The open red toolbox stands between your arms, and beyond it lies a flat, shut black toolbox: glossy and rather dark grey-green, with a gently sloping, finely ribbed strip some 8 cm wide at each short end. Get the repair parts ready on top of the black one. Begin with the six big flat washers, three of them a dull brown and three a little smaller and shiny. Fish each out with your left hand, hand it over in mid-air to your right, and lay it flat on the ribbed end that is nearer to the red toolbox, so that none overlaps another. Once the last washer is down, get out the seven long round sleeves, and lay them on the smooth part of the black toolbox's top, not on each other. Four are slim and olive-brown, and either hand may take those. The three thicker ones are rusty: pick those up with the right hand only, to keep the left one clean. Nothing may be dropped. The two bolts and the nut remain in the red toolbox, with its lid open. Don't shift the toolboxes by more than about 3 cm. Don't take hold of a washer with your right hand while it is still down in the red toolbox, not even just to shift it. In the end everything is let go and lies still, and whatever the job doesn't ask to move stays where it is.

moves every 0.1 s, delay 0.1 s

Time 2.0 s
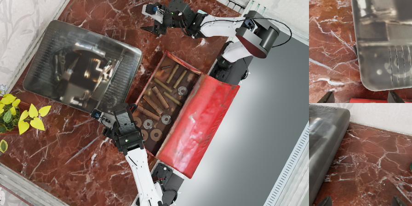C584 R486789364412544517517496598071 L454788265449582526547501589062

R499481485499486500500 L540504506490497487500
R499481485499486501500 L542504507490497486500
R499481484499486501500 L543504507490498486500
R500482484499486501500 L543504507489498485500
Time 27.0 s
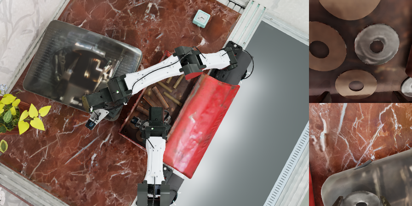C584 R444792272464591480421482559042 L499819250504600502552496585070

R504507500501501497490 L497502490496499502500
R504508500501501497490 L497502490496499502500
R505508500501501497490 L497502489496499502500
R505508500501501497490 L498502490496499502500
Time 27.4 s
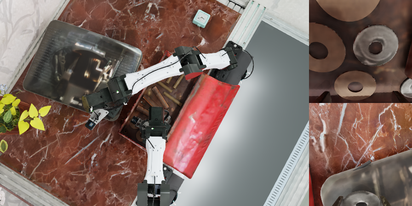C584 R444792272464591480421482559042 L499819250503600502552497585070

R504508500502501497490 L498501491496499501500
R504507500502501497490 L499500494497499501500
R504507501 L500500496
R502502501 L500500498
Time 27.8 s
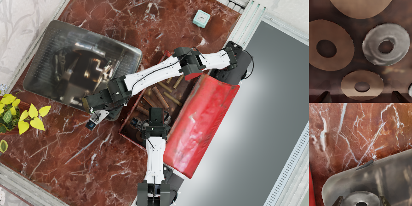C584 R445794272466592481421483559042 L498820248502600499551500586070

R500498501
R499497501
R499497500
R499497500
R499496500
R499497500
R499497500
R499497500
R498497500
R499497500
R499497500
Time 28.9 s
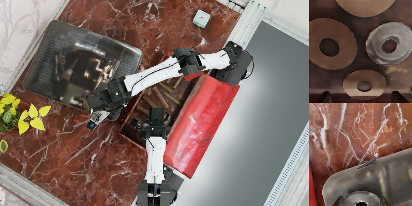C584 R445794272466592482421483559042 L498820247502600498551501586070

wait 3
L500500503
L499499506
R499499500 L499500506
R499500500 L499500507
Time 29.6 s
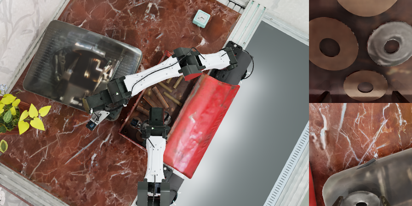C584 R445794272466592482421483559042 L498820247502600497551502586070

R499502500 L500501507
R499505500 L500503507
R499507500 L499505507
R500510500 L499506506
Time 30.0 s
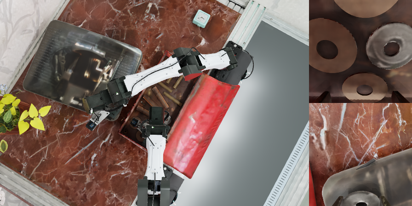C584 R445794272466592482421483559042 L498821248502600497551502586070

R501510500 L499505504
R501507500 L499504502
R500503500 L499504502
R500503500 L499504502
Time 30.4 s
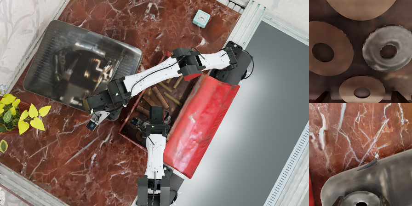C584 R445796272466592482421483559042 L498822248502600497551502586070

R501503500 L499504502
R501503501 L499504502
R501502501 L499504502
R501503501 L499504502
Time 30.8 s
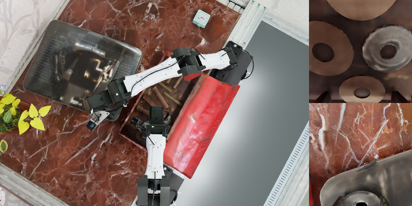C584 R445796272466592482421483559042 L498822248502600497551502586070

R501502501 L499504502
R501502501 L499504502
R501502500 L499504502
R501502500 L499504502
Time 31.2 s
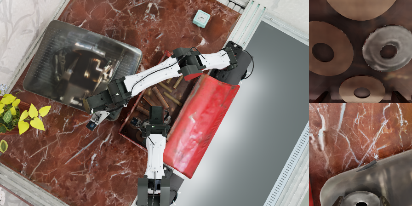C584 R445796272465592481422482559042 L498822248502600497551502586070

R501502500 L499504502
R501502501 L499504502
R501502501 L499504502
R501502500 L499504502
R502502500 L499504502
R501502500 L499504502
R501502500 L499504502
R501502500 L499504502
R501502500 L499504502
R501502500 L499504502
R501502500 L499504502
R501502501 L499504502
R501502501 L499504502
R501503501 L499504502
R501504500 L499504502
R501504500 L499504502
R501504501 L499504502
R501504500 L499504502
R501504500 L499504502
R501504500 L499504502
R501504500 L499504502
R501504500 L499504502
R501504501 L499504502
R501504500500500500514 L499504502502500500470
R501504500500500500511 L499504502502500500470
R501503500500500500508 L499504499500500500483
